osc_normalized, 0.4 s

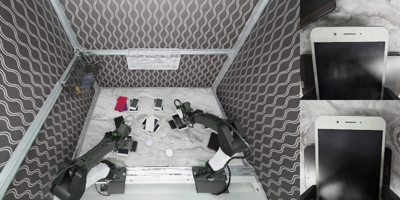R 341 -175 46, 33 11 -94, 33 -95 0, 78. L 178 231 43, 24 -3 -97, -12 -99 0, 78. Camera -116 61 900, 62 -1 -78, -1 -100 0

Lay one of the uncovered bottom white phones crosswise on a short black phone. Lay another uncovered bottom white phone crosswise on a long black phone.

[-0.001, -0.004, 0.012, 0.000, -0.005, -0.007, 0.16, -0.002, 0.000, 0.000, 0.000, 0.000, 0.000, 0.16]
